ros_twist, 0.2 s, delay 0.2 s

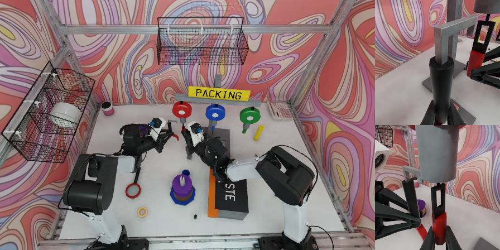R 404 67 183, 79 61 -2, 61 -79 2, 13. L 417 128 160, 59 -78 -19, -80 -61 1, 13. Camera -114 67 872, 63 -1 -78, -2 -100 0

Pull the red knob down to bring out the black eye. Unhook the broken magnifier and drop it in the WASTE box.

right_twist: {linear: {x: 0.000, y: 0.002, z: 0.015}, angular: {x: 0.00, y: 0.00, z: 0.00}}
right_gripper: {position: 0.000}
left_twist: {linear: {x: 0.000, y: 0.000, z: 0.000}, angular: {x: 0.00, y: 0.00, z: 0.00}}
left_gripper: {position: 0.000}
